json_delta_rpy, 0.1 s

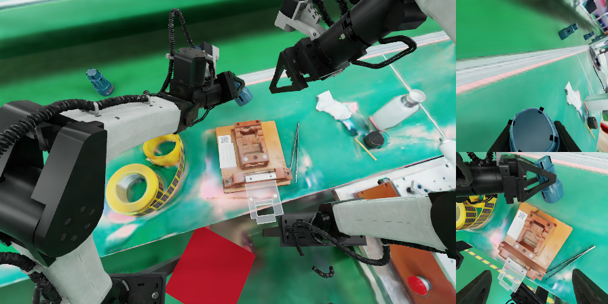R 286 -213 237, 22 40 -89, 33 -89 -32, 81. L 416 -149 97, 40 -79 -47, -38 -61 69, 39. Camera 51 -18 559, 36 -11 -93, -28 -96 1

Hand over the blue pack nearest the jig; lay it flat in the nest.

{"right": {"grip": 0.85}, "left": {"position": {"x": -14.5, "y": -0.9, "z": 5.4}, "rotation": {"roll": -3.8, "pitch": 2.8, "yaw": -4.1}, "grip": 0.00}}
